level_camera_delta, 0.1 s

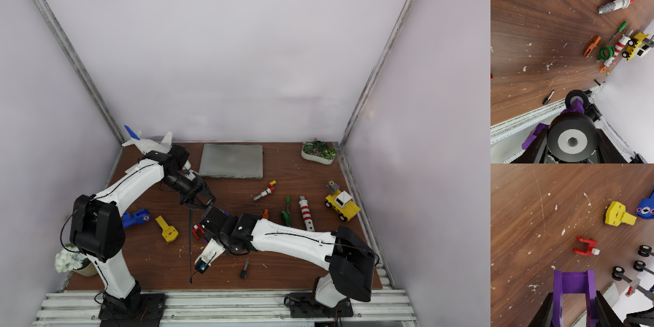R -101 764 298, -43 86 28, -74 -51 43, 36. L -126 725 415, 71 69 -17, 69 -60 40, 47. Camera 896, 0 78 63, 100 -1 0

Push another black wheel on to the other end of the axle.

R500500500500500500486 L514503492493500494487
